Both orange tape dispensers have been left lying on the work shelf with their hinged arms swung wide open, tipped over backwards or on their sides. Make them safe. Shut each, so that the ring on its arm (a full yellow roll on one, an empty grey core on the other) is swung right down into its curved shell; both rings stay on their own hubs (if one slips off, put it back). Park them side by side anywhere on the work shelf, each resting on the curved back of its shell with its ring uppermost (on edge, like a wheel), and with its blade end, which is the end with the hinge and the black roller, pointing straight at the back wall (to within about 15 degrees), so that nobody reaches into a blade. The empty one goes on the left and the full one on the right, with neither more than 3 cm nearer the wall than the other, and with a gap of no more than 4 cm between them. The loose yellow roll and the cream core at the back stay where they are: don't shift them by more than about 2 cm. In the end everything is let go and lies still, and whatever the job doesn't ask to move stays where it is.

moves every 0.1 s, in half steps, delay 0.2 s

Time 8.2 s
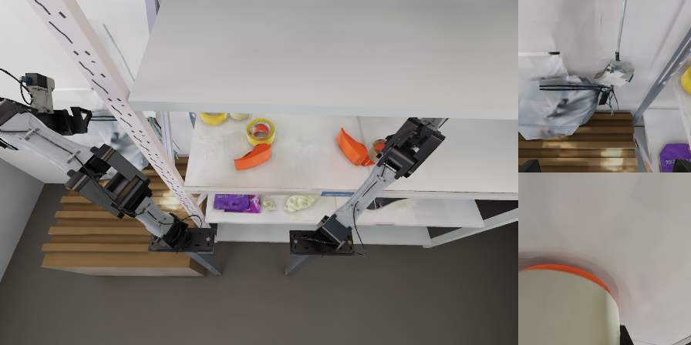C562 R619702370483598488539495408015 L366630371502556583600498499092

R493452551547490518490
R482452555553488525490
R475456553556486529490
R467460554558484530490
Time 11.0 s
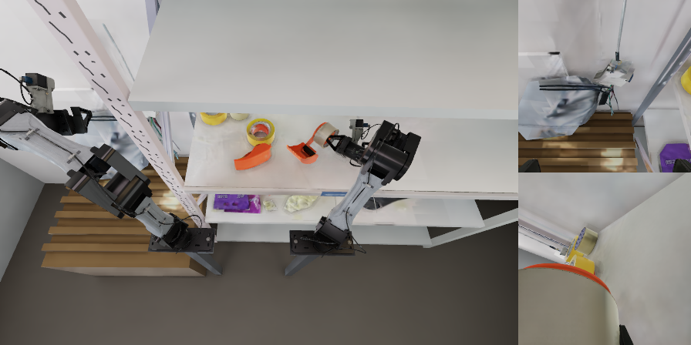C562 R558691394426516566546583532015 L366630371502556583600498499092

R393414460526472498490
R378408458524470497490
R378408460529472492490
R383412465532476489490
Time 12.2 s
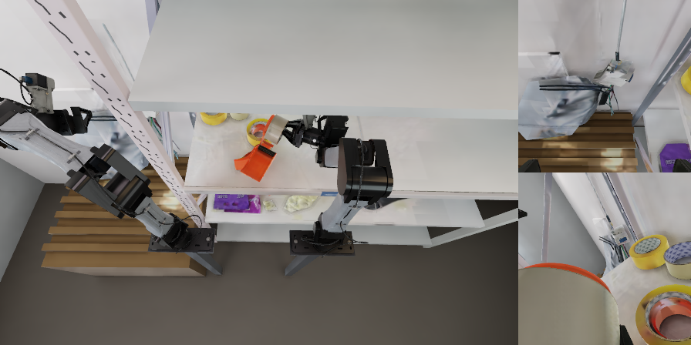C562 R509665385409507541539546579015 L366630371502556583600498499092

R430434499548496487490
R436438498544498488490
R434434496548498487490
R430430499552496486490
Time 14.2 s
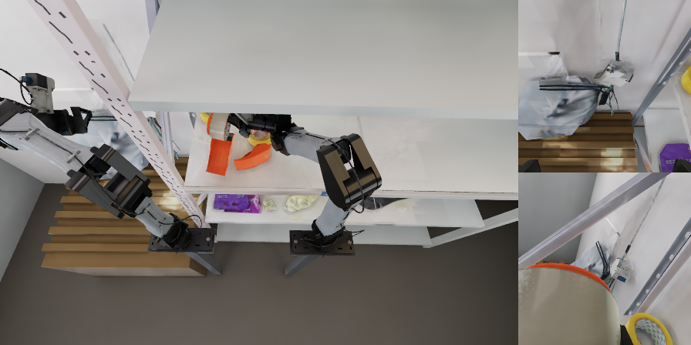C562 R466649384405510531526469591015 L366630371502556583600498499092

R488468494515498501490
R493472495511498502490
R495472495509498504490
R495472495507498505490
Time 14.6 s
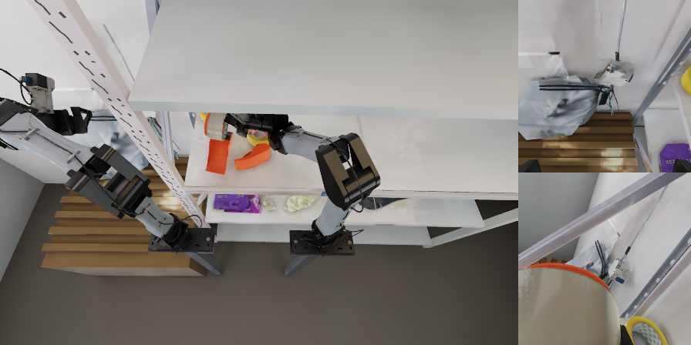C562 R464649384405511530525464590015 L366630371502556583600498499092

R497470495507498505490
R497470495507498505490
R499474494505498503490
R499480494
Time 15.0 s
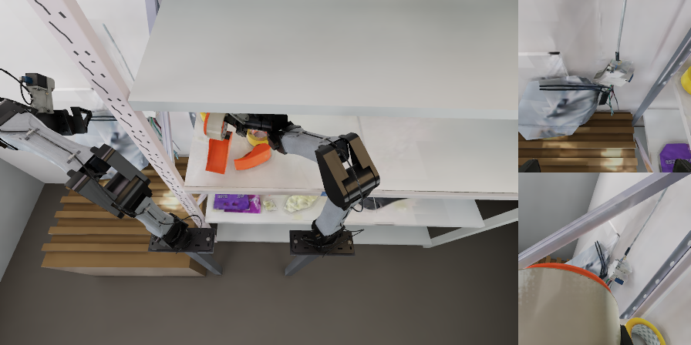C562 R464648384405510530525464590015 L366630371502556583600498499092

R501482494
R503486495
R503486495
R502490498
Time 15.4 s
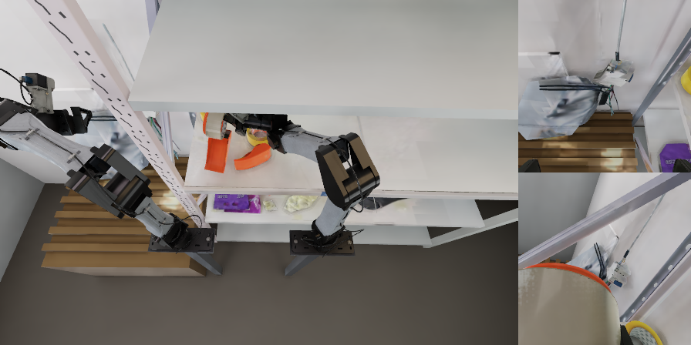C562 R463647384405509530525463589015 L366630371502556583600498499092

hold
hold
hold
hold
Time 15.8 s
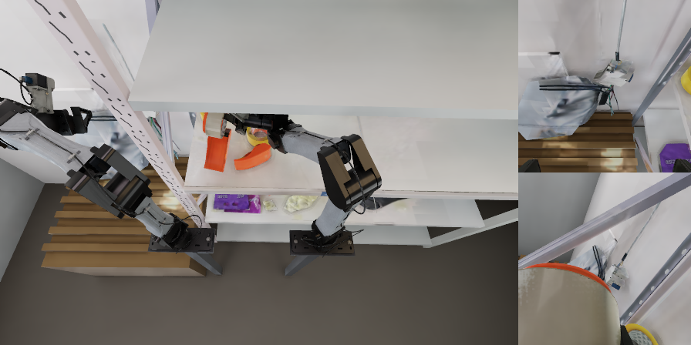C562 R463645384405508530525462589015 L366630371502556583600498499092

hold
R482504500515500495490
R463504500531498491490
R446508496544496486490
R442522499547498481490
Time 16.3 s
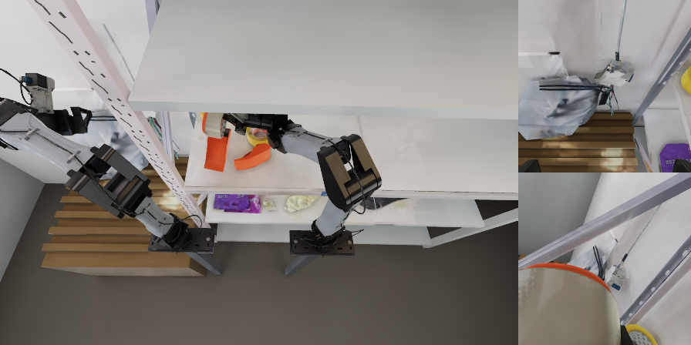C562 R461644383405507529523456587015 L366630371502556583600498499092

R441538495547500479490
R442546488548502477490
R440548481548502477490
R439548477551502478490
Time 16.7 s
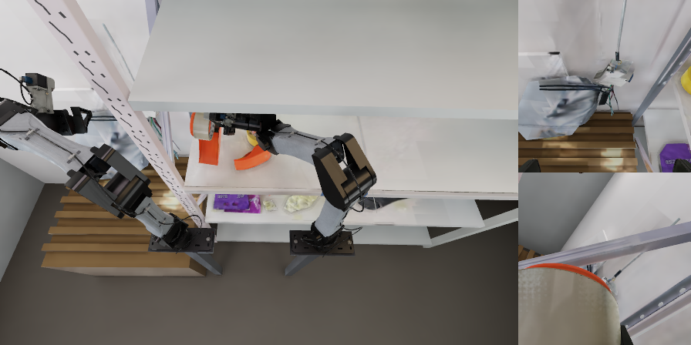C562 R451643378404507527516434574015 L366630371502556583600498499092

R446550479547504479490
R451552482543504480490
R469564507535506482490
R484576530529506483490
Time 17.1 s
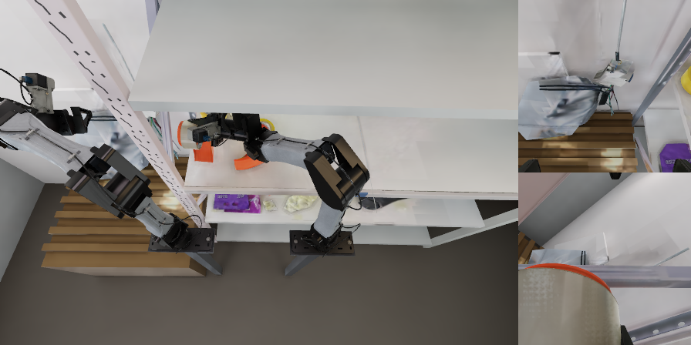C562 R442645371404508526508417555015 L366630371502556583600498499092

R497588558523506485490
R500592572519504485490
R504576563514502489490
R502578555520500487490
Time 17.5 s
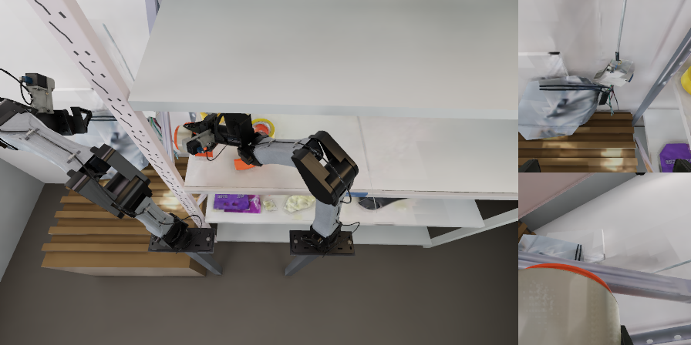C562 R439654376405509529504410543015 L366630371502556583600498499092

R495588540527492484490
R493592534525492482490
R496606519528490479490
R495614505534488478490
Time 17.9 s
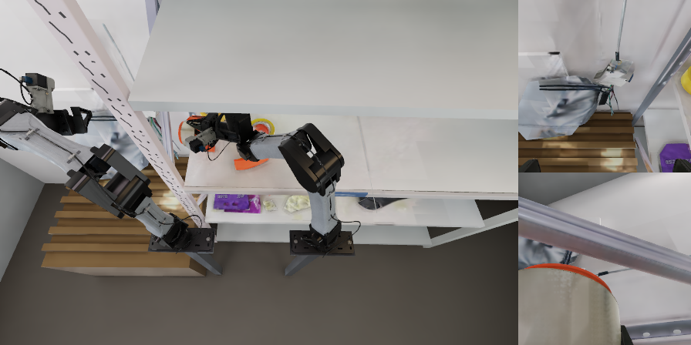C562 R438660384405509530501405530015 L366630371502556583600498499092

R496596501525490482490
R500598498523490483490
R499590496521490485490
R501590494519490485490
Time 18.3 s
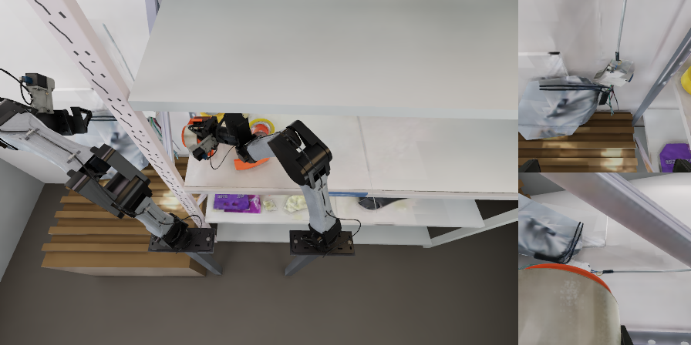C562 R437669385405510528494401514015 L366630371502556583600498499092

R503590495509492486490
R505582495504494489490
R507574494500494492490
R507570494496496493490
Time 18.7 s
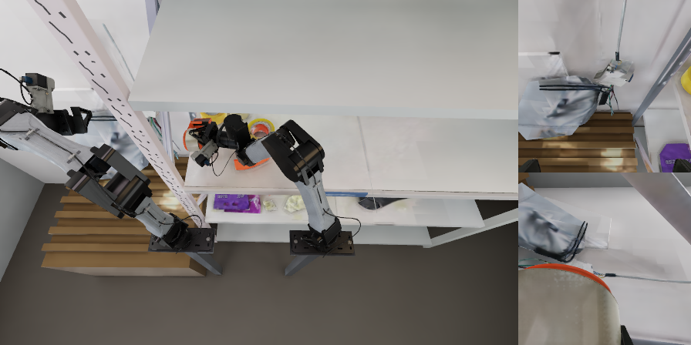C562 R436676384404511526490401504015 L366630371502556583600498499092

R507564494494496493490
R509564496494496491490
R509566496494496493490
R510568498494496493490
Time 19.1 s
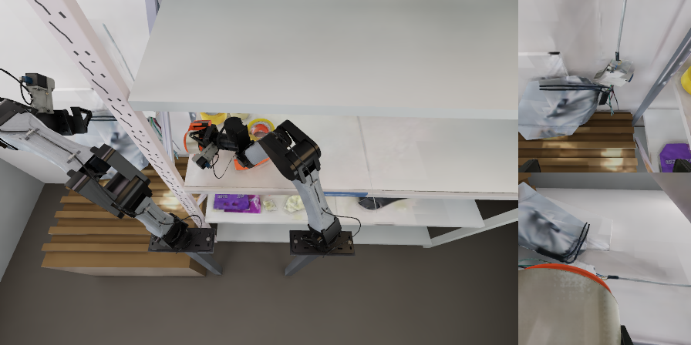C562 R436679384404511525489401502015 L366630371502556583600498499092

R510568500492498492490
R510560500492498492490
R510552500494498493490
R510550500495498495490
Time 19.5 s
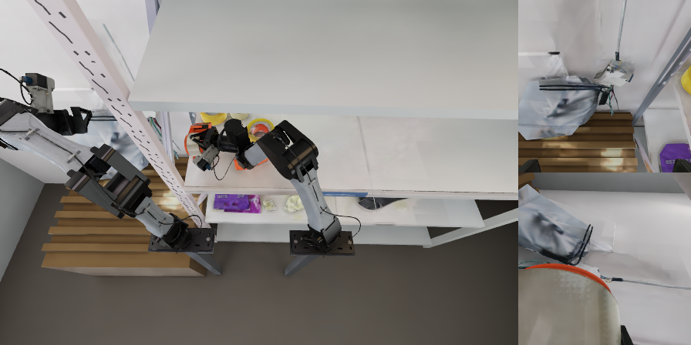C562 R435681384404511524489401502015 L366630371502556583600498499092

R510548500494498493490
R511548502494500493490
R511548502494500493490
R510542500495500495490
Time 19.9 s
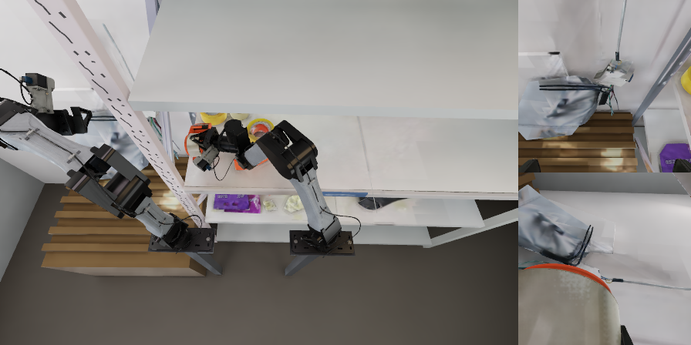C562 R435682384404511524489401502015 L366630371502556583600498499092

R508528498
R505516497
R503516497
R503516497
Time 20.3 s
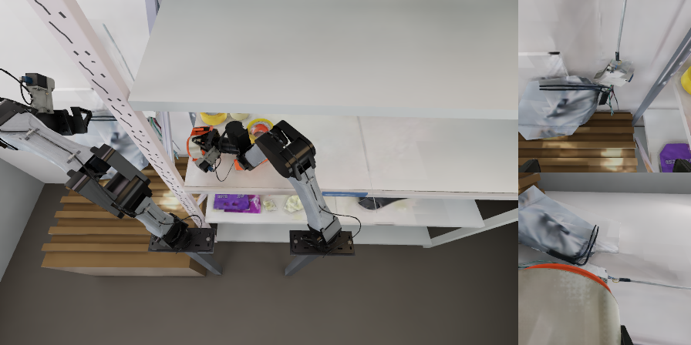C562 R436685384404513523488401503015 L366630371502556583600498499092

R503514497
R503516497
R503514497
R503514497
R503514497
R503514497
R503514497
R503514497
R503512497
R503512497
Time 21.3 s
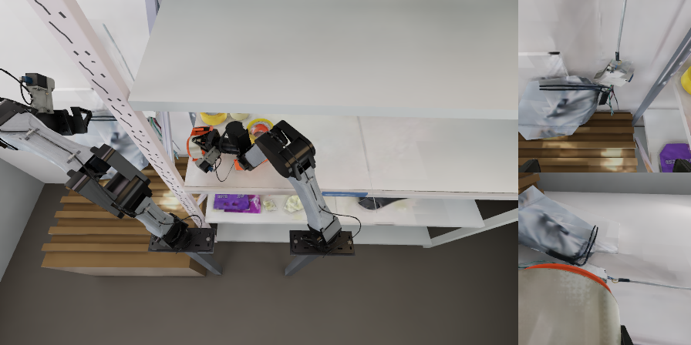C562 R436685384404512523488401503015 L366630371502556583600498499092

R503512497
R502512498
R502512498
R502510498
R502508498
R502508498
R502508498
R502508498
R502508498
R502508498
R502508498
R502508500
R502508498
R500506500
R500508500498500498540
R502508500498500498540
R498498500500500500530
R494470508505500505505
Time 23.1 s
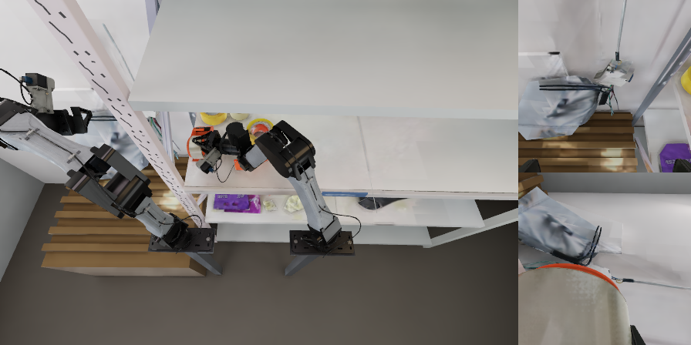C562 R437691383404517523484401507053 L366630371502556583600498499092

R492468508506500507500
R492466508508500506500
R492468508506500507500
R492468508506500507500
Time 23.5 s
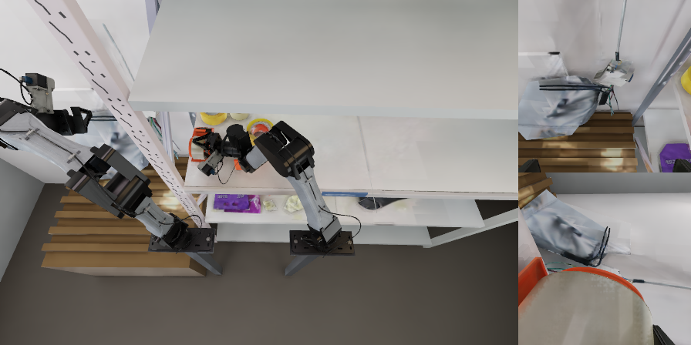C562 R438691383404517523484402507057 L366630371502556583600498499092

R492468508506500507500
R492470508505500505500
R494470508505500505500
R495474505505500505500
R497480503
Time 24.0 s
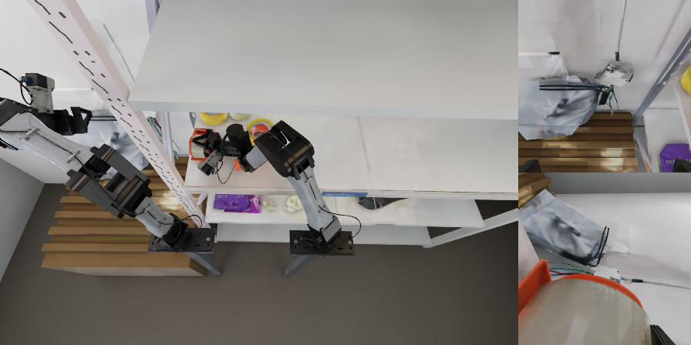C562 R437690383404516523485401507058 L366630371502556583600498499092

R498480502
R498482502
R498484502
R498484500
R498486500
R500488500
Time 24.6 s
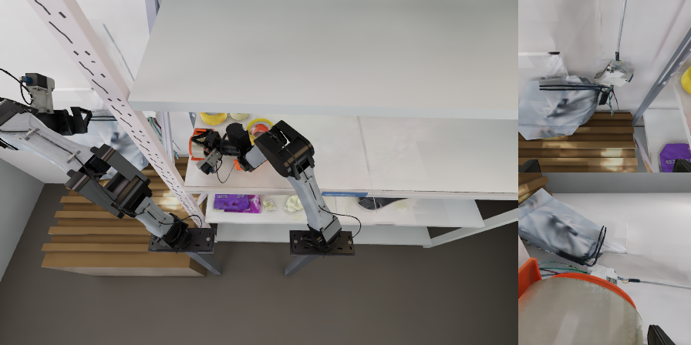C562 R437689384404515523486401506058 L366630371502556583600498499092

R500490500
R500494500
hold
hold
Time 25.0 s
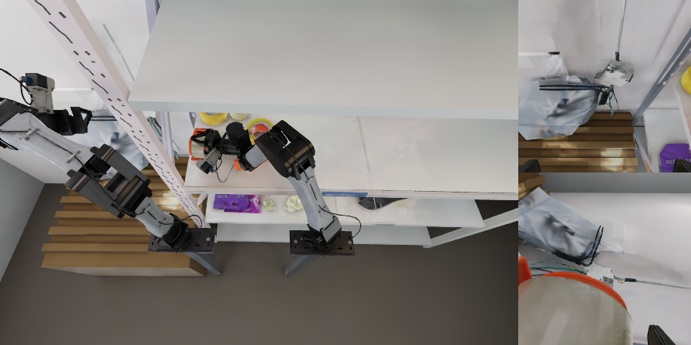C562 R437688384404514523486401505058 L366630371502556583600498499092

hold
R510498500
R520496500
R537492500
R553496498
R568500493
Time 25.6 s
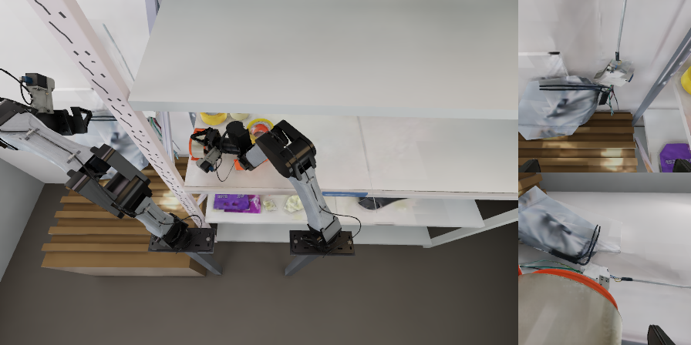C562 R438685385404513524488401504058 L366630371502556583600498499092

R577500487497496497500
R572492502493502495500
R564486521491508496500
R547490535483520496500
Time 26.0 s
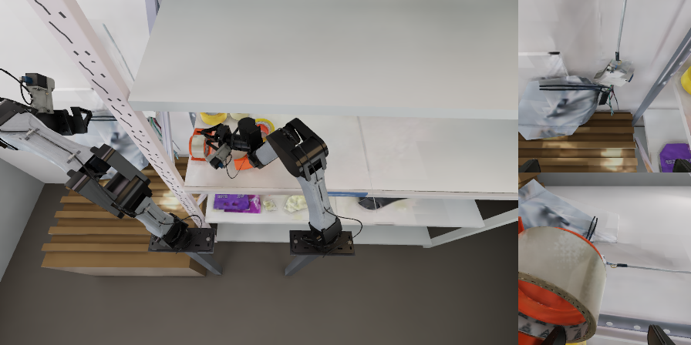C562 R449681387405513527488401505058 L366630371502556583600498499092

R536498541477530497500
R525512546471540498509
R520516553471546500509
R517518558472550502505
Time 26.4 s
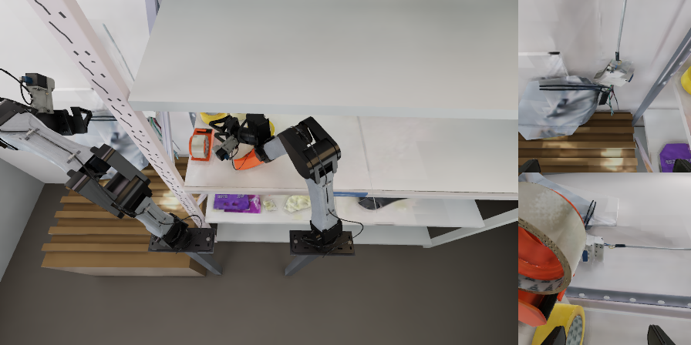C562 R455677393408516537489402514062 L366630371502556583600498499092

R515516558474552504500
R512520553474554504500
R511528551472554502500
R515534550472554502500
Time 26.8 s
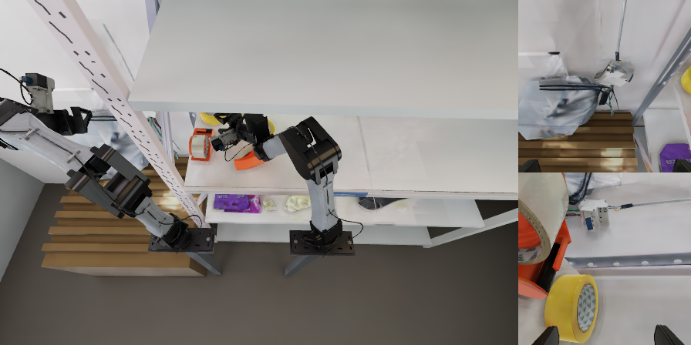C562 R458678402420520556496404529067 L366630371502556583600498499092

R520536551472554504500
R523544548472554502500
R522554544471554500500
R523562540471554500500
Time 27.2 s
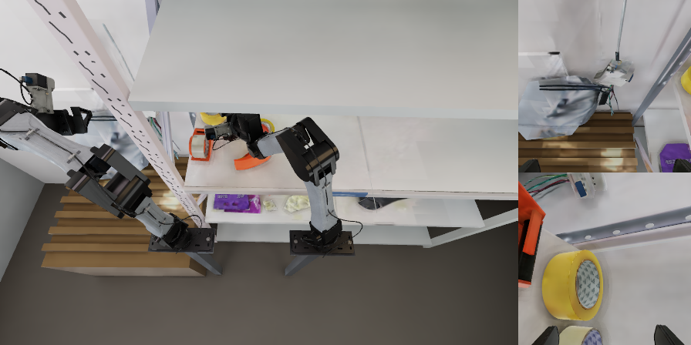C562 R461678410436527572507409540067 L366630371502556583600498499092

R523570538469554501500
R526572533469554499500
R525568531469554501500
R525560529472552502500
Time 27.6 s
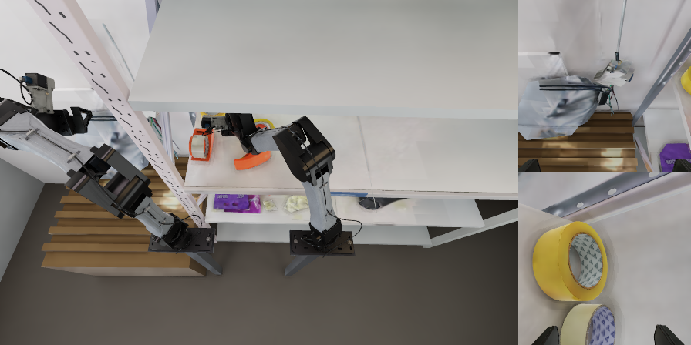C562 R464682416455537582519415549067 L366630371502556583600498499092

R525556527472552502500
R526552523472552502500
R522546518474552504500
R520540514473550506500
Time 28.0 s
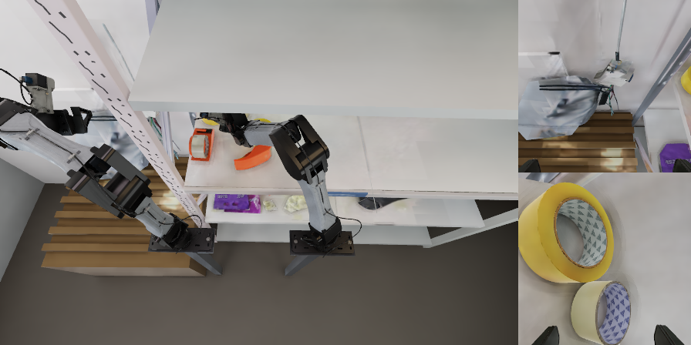C562 R469685420476550584533423555067 L366630371502556583600498499092

R519538512473550506500
R519536510474548510500
R520534508474548512500
R525534501470546513500
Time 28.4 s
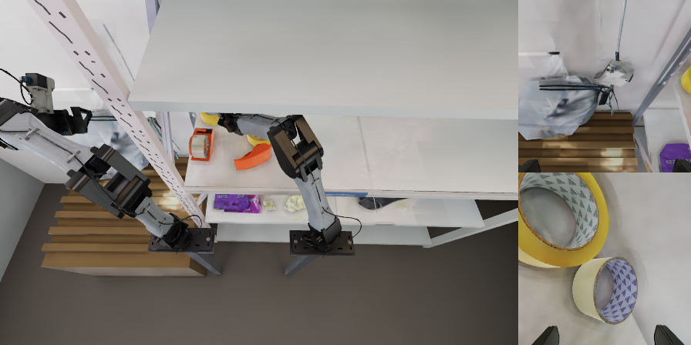C562 R473685422495562578548433556067 L366630371502556583600498499092

R529534500471546515500
R533532499471546517500
R541532499469546519500
R547534498467546520500
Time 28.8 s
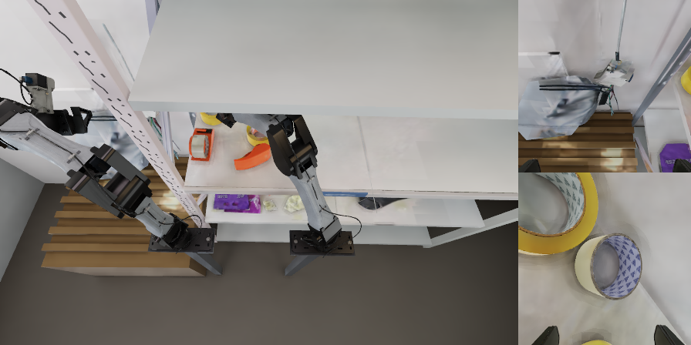C562 R477683419507573567564445554067 L366630371502556583600498499092

R546534494468544522500
R545536490466542522500
R546538484464540522500
R547540483464540520500
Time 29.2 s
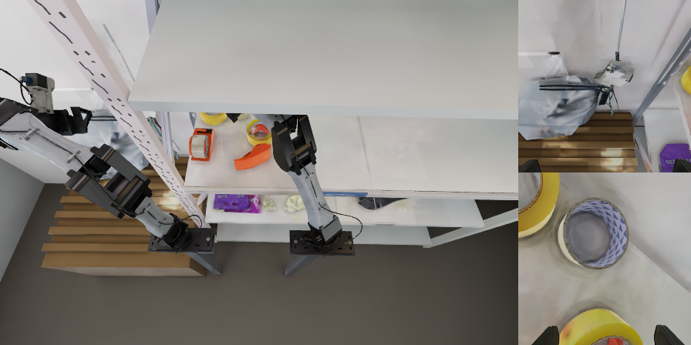C562 R486680417513584553580459544067 L366630371502556583600498499092

R549544481464540520500
R549550479462538521500
R550554475460538521500
R549558473461536519500
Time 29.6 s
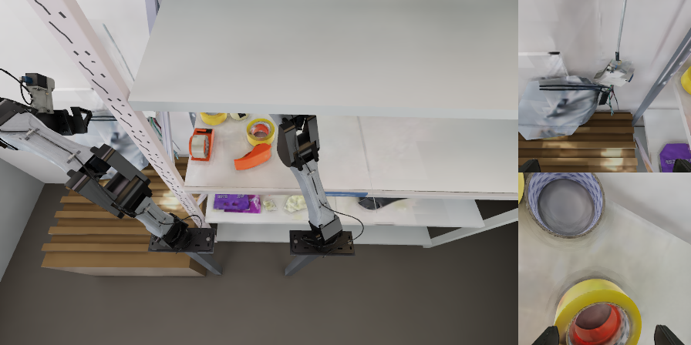C562 R496678414513592536592475531067 L366630371502556583600498499092

R543560472463532517500
R529558473468526513500
R520556471470520511500
R517556467473514506500
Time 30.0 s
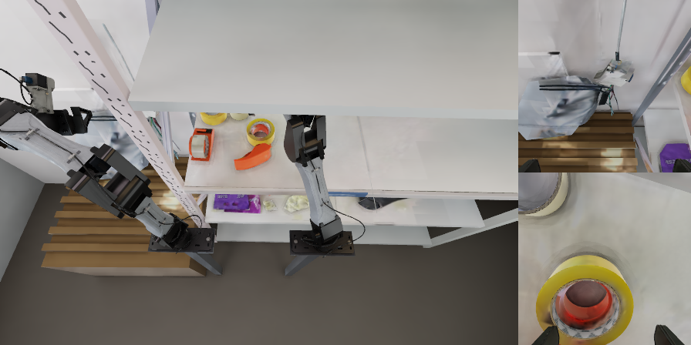C562 R505680410509597522598487516067 L366630371502556583600498499092

R517556465472512504500
R519550467474510502500
R516540470478508503500
R516538472480508502500
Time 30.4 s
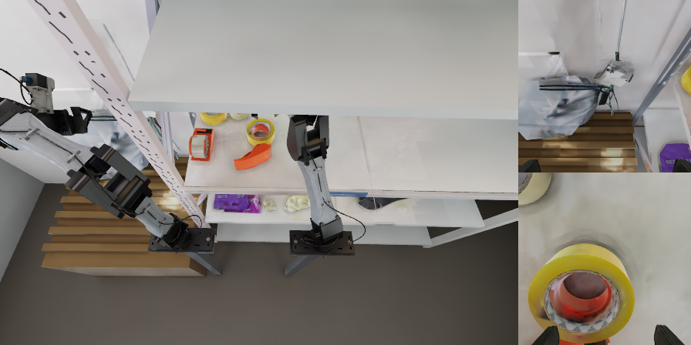C562 R507683407506599513599493510067 L366630371502556583600498499092

R518534469480506502500
R517526474484506502500
R513520477486504501500
R510514481490504502500
